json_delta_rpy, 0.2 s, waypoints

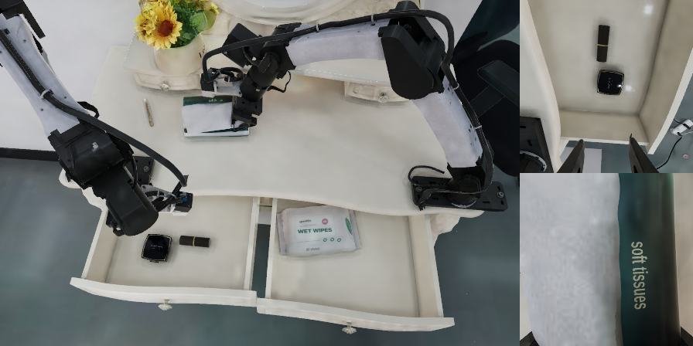R 162 120 191, -5 45 -89, 100 8 -2, 81. L -136 270 227, 1 0 -100, -100 -9 -1, 39. Camera -384 0 908, 47 6 -88, 9 -100 -1

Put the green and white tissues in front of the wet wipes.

{"right": {"position": {"x": -5.6, "y": -1.5, "z": 27.2}, "rotation": {"roll": 1.6, "pitch": -0.2, "yaw": 0.6}, "grip": 0.81}, "left": {"position": {"x": -0.6, "y": -0.4, "z": 0.0}, "rotation": {"roll": 0.2, "pitch": 0.3, "yaw": -0.3}, "grip": 0.43}}
